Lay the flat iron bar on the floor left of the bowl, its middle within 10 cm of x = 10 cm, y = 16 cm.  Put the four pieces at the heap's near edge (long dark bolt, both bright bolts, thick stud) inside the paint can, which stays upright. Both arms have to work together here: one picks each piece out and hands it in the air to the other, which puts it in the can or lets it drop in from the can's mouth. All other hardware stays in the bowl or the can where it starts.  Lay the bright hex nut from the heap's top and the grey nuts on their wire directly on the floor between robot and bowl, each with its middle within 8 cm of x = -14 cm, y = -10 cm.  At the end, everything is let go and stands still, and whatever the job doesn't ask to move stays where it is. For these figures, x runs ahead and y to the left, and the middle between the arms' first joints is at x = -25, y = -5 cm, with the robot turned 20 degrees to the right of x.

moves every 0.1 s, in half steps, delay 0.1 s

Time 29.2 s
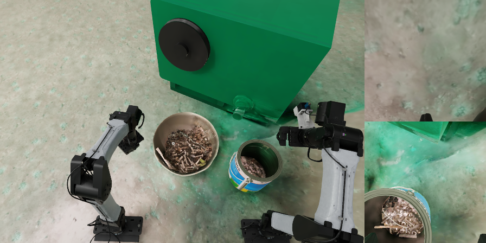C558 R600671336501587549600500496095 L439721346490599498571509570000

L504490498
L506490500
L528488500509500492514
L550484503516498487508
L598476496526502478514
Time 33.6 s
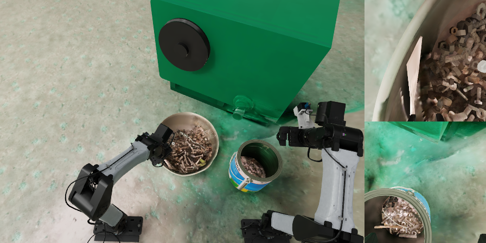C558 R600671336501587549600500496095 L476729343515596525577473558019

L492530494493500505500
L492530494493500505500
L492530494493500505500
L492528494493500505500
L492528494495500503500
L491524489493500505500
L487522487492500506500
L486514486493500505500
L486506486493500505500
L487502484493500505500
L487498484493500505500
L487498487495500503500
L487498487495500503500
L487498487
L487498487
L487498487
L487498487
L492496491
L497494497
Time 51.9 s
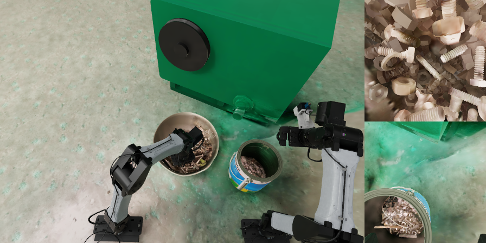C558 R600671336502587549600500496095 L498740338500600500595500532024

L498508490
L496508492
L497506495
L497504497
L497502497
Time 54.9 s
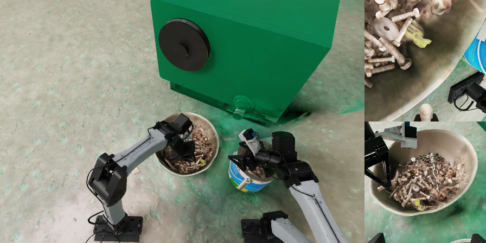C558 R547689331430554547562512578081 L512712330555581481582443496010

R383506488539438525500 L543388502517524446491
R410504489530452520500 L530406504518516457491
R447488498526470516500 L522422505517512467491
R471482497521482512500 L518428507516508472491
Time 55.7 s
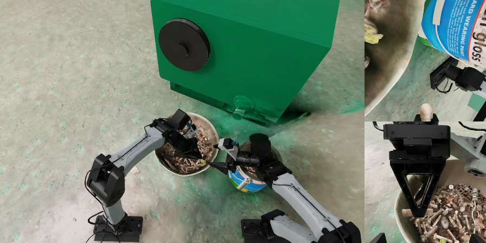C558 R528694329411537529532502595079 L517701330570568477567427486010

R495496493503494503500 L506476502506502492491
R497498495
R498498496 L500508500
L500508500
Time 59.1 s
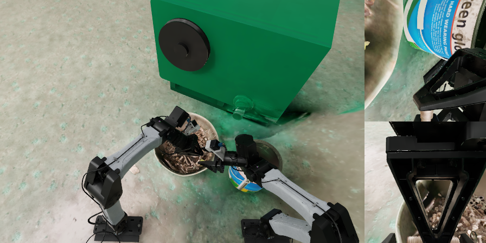C558 R516697330410536525527501596058 L518697331573565479562424482010

R501500511
R499500510
R501500508
R500498506
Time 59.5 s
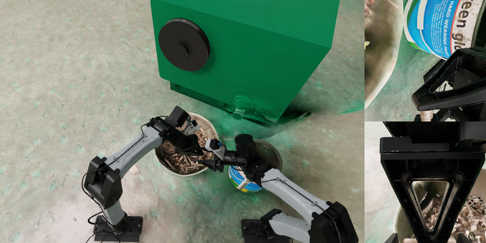C558 R516697330410536526528501596056 L518697331573565479562424482010

R500496503
hold
hold
hold
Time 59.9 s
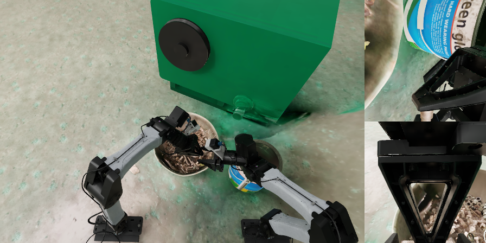C558 R516697331410535526528501596056 L518697331573565479562424482010

R501502498500500500460
R501502498500500500460
R500502500500500500460
R500502500500500500460
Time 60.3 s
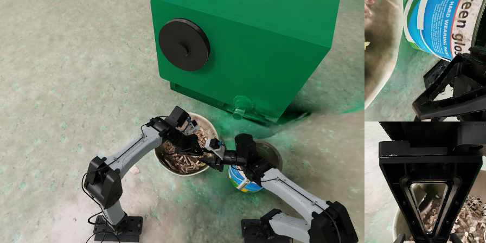C558 R516697331410535526528501596042 L518697331573565479562424482010

R500502500500500500460
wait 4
L498500499498500499523
L498500499498500499523
L498500499498500499517
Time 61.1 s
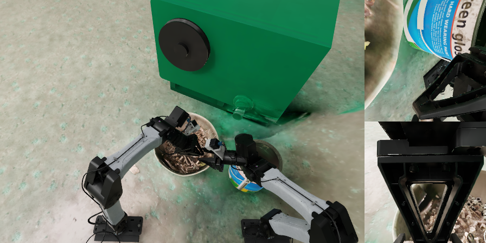C558 R516696331410535526528501596042 L518697331573565479562424482022

hold
hold
R501504498
R501502498 L489496504499498504500
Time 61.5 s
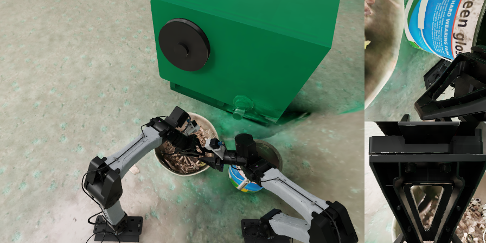C558 R516696331410535526528500596042 L518697331573565479563424482031

L476494506498494509500
R513514487492500494490 L463504519495478525500
R528524476486498488490 L457512532496464536500
R569518474481508482490 L464542530494448557500
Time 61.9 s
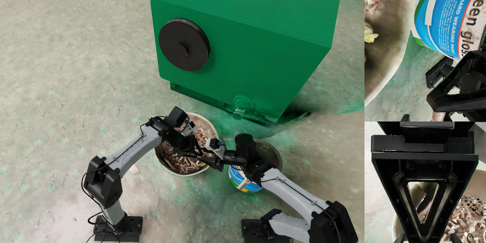C558 R516697331410536526528501596042 L516698330570568478567427488031

R606502474481516479490 L468574523491436576500
R631486474482524475490 L476596516488428586500
R640482474479526469490 L481608510485426592500
R646486479477530465490 L485612518488426592500
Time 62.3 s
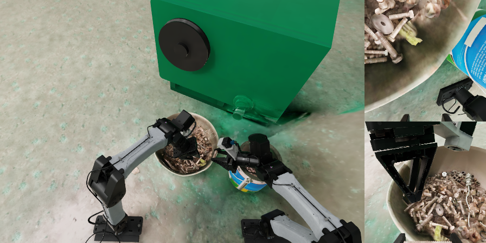C558 R533696331419546535542505591042 L513709331548587488588453512031

R653496480472534461490 L488608524492428590500
R653510482471538460490 L489580522498442571500
R649516484472538461490 L486556520501456555500
R623546481473536464490 L476522513503472537500
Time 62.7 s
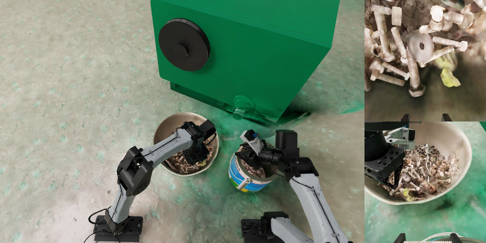C558 R559692334438561549564502577042 L516726333515598489591490539031

R600572477470532467490 L477500512506482524500
R562576473474522475490 L478494505507490516500
R536572473476514482490 L482494503505494512500
R519548477483508489490 L486494504507498511500
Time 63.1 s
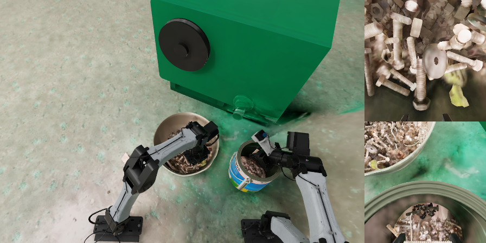C558 R573700333457575551576500565042 L514728334507599490588498548031

R510526485490504494490 L486494504505500509500
R505512488494502498490 L489494504504500508500
R501510490 L495496503503500505500
R499508489 L496498502
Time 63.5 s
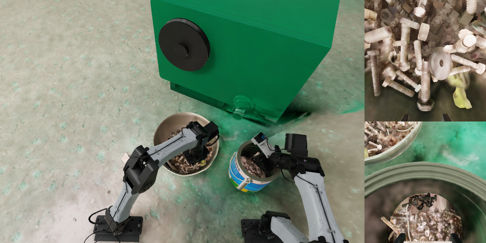C558 R575704332461578549578499563042 L513727334504600492588501548031

R499508489
R498506490
R498504490
R499502492
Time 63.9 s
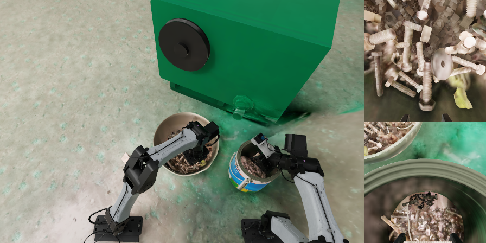C558 R575704331461579548578500563042 L513727334503600493588501548031

R500500494
hold
hold
hold
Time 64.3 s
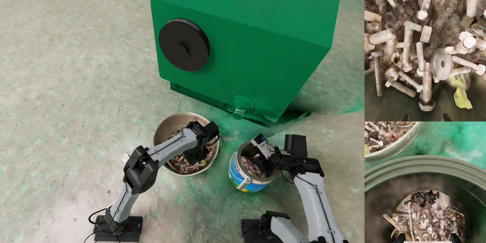C558 R575705330461579547578501563042 L513727334503600493588501548031

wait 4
R500500500500500500518 L506508502501500498500
R500500500500500500518 L509514505503500497500
R500500500500500500517 L510526503
L508538499
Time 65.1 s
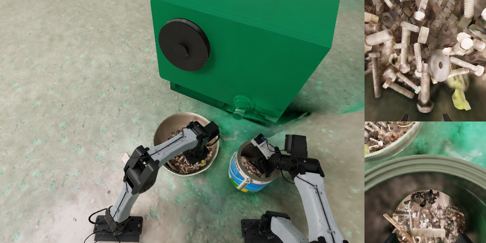C558 R575705330461579547578501563058 L513728335503600493588500548031

L504546495
L504546495
L504540498500498500500
L504536498
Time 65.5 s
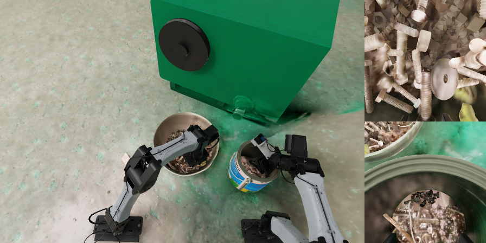C558 R575705330461579547578501563059 L513734334503600493588501548031

L504528498
L501524496
L503514497
L501510498
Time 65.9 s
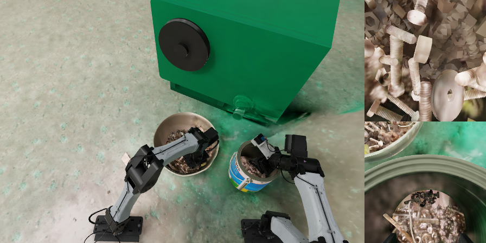C558 R575705330461579547578501563059 L513737334503600493587501548031

L500508497
L498508496
L498508496
L498506496
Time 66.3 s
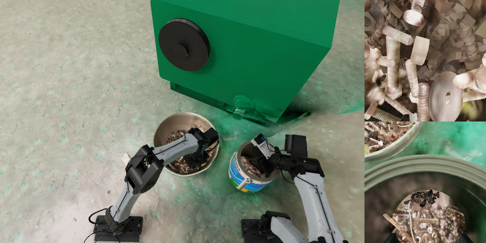C558 R575705330461579547578501563059 L514738334503600493587501548031

L500504497
hold
hold
hold
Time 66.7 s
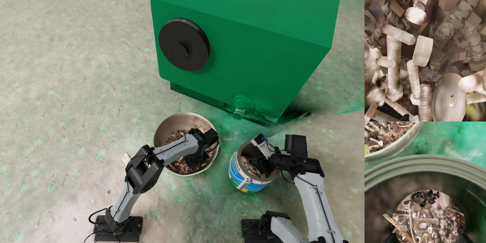C558 R575705330461579547578501563059 L514739333503600493587501549031

L498500499499500502469
L498500499499500502469
L498498499499500502482
L497498500499500502482
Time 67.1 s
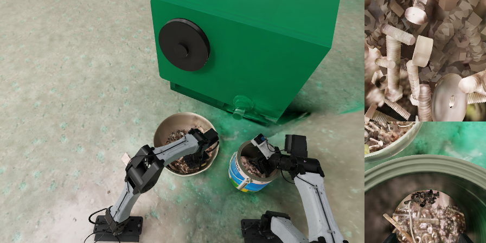C558 R575705330461579547578501563059 L514739333503600493587501549020

L500498500500500500482
R483478496504490508510 L503486503500504497490
R468458491504480517510 L508476506502506494490
R449418502518472525523 L521442510511518478490
R437382515530466530518 L534410513521528460490
R410392521537460536515 L535372505533544436490
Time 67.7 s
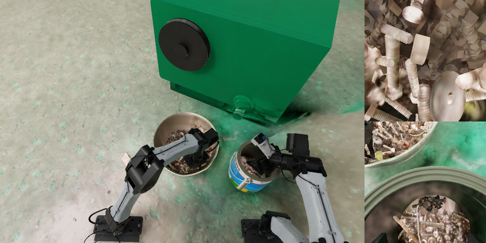C558 R572699330453575547574504568081 L514738333504600493589499546020

R382414519539456538506 L534340497544554417490
R349452506538448542500 L534324494551560405490
R331472499538446545500 L540326499555562400490
R332490489531448544500 L537342505554560404490
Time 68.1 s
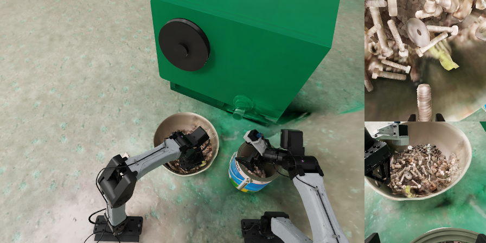C558 R554690331431557544556503583091 L514720329535594503591465523020

R340494488528452542500 L533356504553556412490
R378488497521466534500 L529380506546546426490
R412486505517476527500 L526396506540536440490
R451476511516488518500 L525416508532526456490
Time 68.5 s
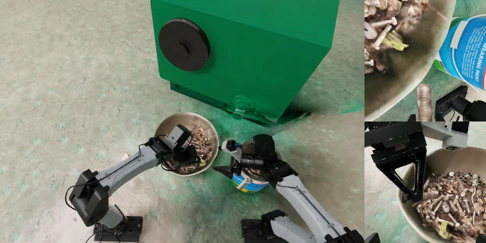C558 R531696327414543528532505594091 L515706328566575506575434497020

R473474511514494514500 L522432508524518468490
R483478504511496509500 L518442507521512475490
R487484503506496508500 L514448509518508479490
R490488499503496505500 L511450509517506480490
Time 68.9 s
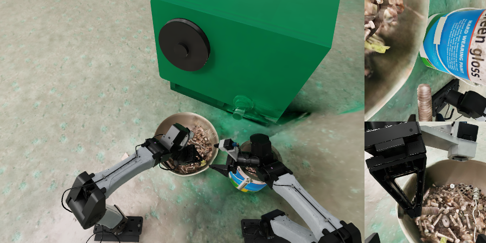C558 R528694328411537528531502595091 L517703328572569505569429489020

R490490499503496505500 L511450509517506480490
R491494498 L509456508516504484490
R493496499 L508468506513504487490
L506484505506502492490
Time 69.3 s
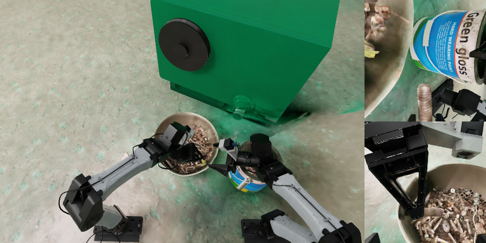C558 R527692328410534527529501596091 L518698329576564507564425484020

L502498504
L500504503
L499506502
L500504500
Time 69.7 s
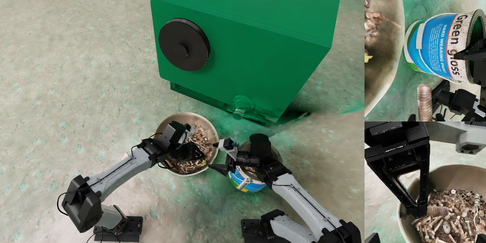C558 R527692328410534527529501596091 L518696329578562508562424481020

L500504500
L500504500
L500504500
hold
L500504500
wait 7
R492500509503502500500
R483498517504506501500
R463508519504504501500
R451514521503504500500
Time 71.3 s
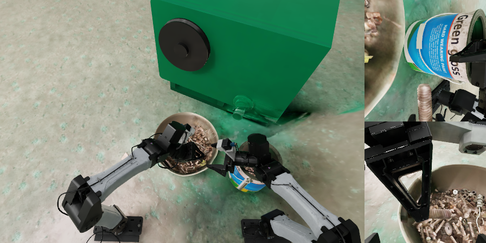C558 R525693328410534526528502596091 L518697329578562507562424481020

R455518520503504500495
R465514520503506500495
R483500520504508501489
R494494516506506502492
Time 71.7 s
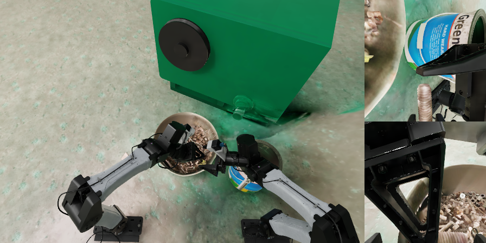C558 R517697329410536524526503596085 L518697329578562507562424482020

R501494514506506502495
R503492513506506502500
R501496511504504501500
R502498510
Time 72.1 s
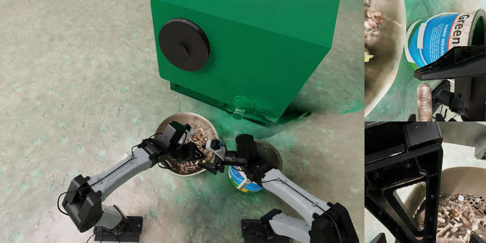C558 R516697330410535525527502596079 L518697329578562507562424482020

R502498507503504500492
R503500505502504501492
R502500504
hold
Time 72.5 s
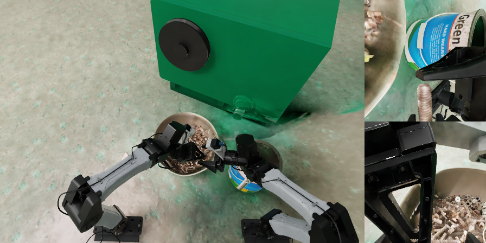C558 R517696331410535527529501596071 L518697329578562507562424482020

hold
hold
hold
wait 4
R501500498500498500460
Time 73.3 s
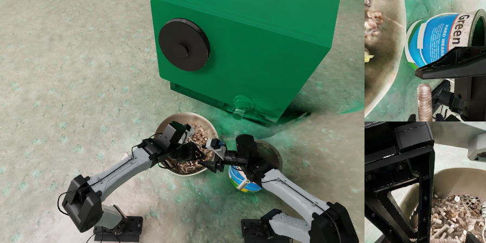C558 R517697331410534527529501596071 L518697329578562507562424482020

R501500498500498500460
R500498500501500498460
R500500500501500498460
R500500500501500498460
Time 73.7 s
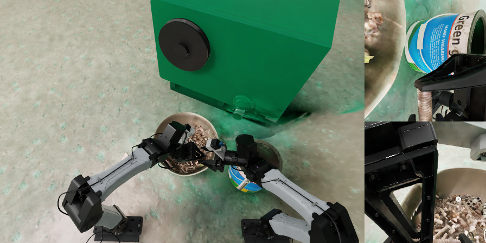C558 R516697331410534527529501596058 L518697329578562508562424482020

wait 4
L498500499500500500515
L498500499500500500515
L498500499500500500513
R500494500
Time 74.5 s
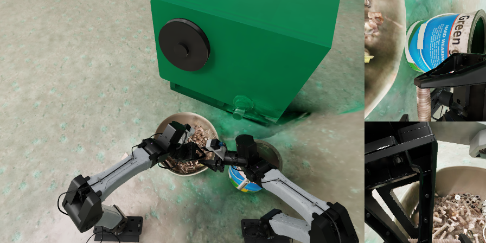C558 R517697331411536527530501596058 L518697329578562508562424482033

R498492499
R497490500
R496490499 L485500493500502506500
R497490500 L472500487499506510500
R512502489494498498490 L458510494505512522500
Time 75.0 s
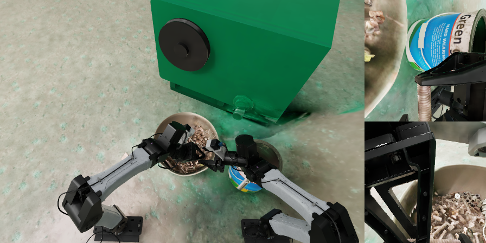C558 R517698331411536527530501595058 L518698329577563507563425482033

R525512479488496493490 L451512503511516533500
R565504476483506486490 L461548519515528557495
R597492477481514479490 L474592531515538578495
R626480480481524473490 L488630537514546595493
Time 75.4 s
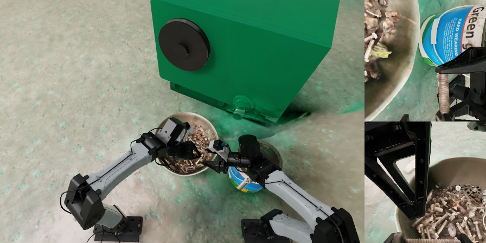C558 R523698329413541528532503595058 L514698331567574505572436473030

R637480479477526468490 L487646528513552602500
R649496481470532464490 L489632519514554598494
R656512482464536462490 L489614522515552588500
R657528488462542461490 L486588520513540571500
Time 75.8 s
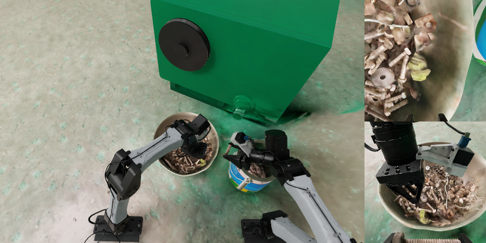C558 R546688332426552544551500586058 L519719338530595498583473451023

R653538492465544460490 L486568514511530556500
R621572487464540465490 L475538505505518538500
R596600482463536469490 L474518499502512525500
R558600478467524477490 L474508497501506517500
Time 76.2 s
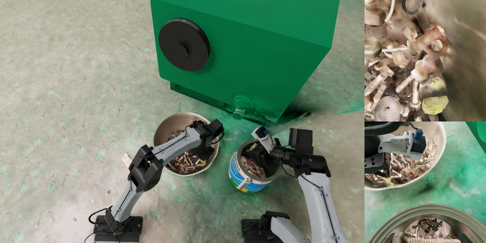C558 R569690334449568553571498570058 L521729341508600501579494439022

R536592478472518484490 L480506496500504513500
R521562484481512489490 L483506496499504510500
R512540489487508494490 L485508496499502510500
R508524494491504498490 L490506497499502507500
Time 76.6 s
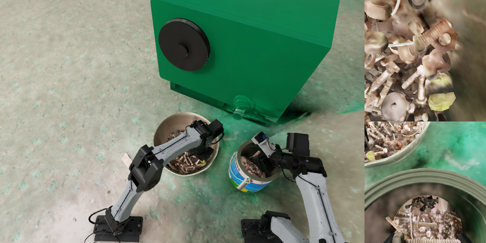C558 R575701331460577549576499565058 L519729341505600502578497437022

R504518495493504499490 L493506496498502506500
R502518494492504501490 L497506497
R501518493492502501490 L500506497
R502516494493502502490
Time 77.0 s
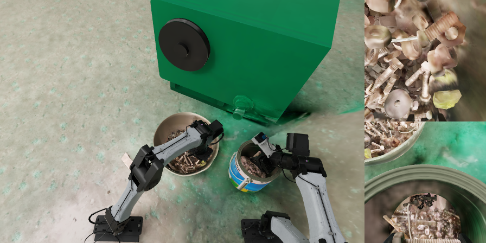C558 R575701331461578549577498564058 L518729341502600501577499437022

R500514494494502500490
R500510497
R498504499
hold
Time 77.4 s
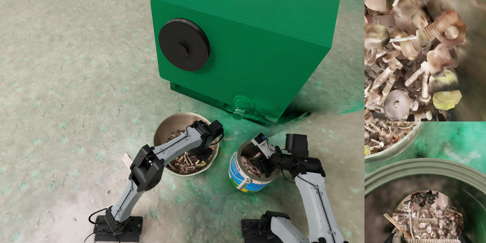C558 R575703331461579547578500563058 L518730341501600501577499436022

hold
hold
R500500500500500500518 L505506504501500498500
R500500500500498500518 L508512506503502497500
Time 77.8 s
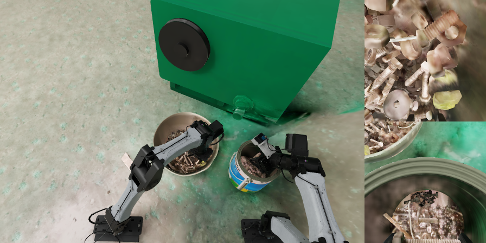C558 R576703331462579547578500563058 L518730341501600501577499436022

R500500500500498500516 L508524506
L505538504503504497500
L502548501
L502546501
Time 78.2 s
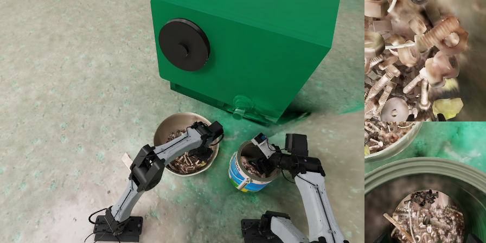C558 R576703331462579547578500563074 L518733341502600501577499436022

L505538504501502498500
L505534504
L503530503
L500526500
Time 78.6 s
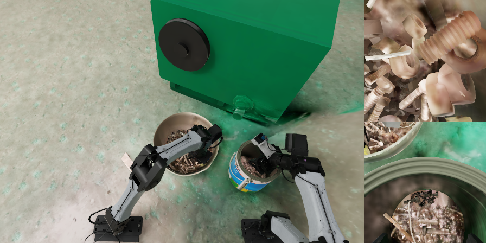C558 R576703331462579547578500563074 L518738341502600501576499435022

L500518500
L500514500
L500510500
L498510499
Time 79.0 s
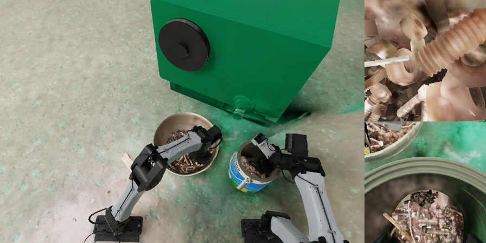C558 R576703331462579547577500563074 L518739341502600501576499435022

L497510497
L497510497
L498508499
hold
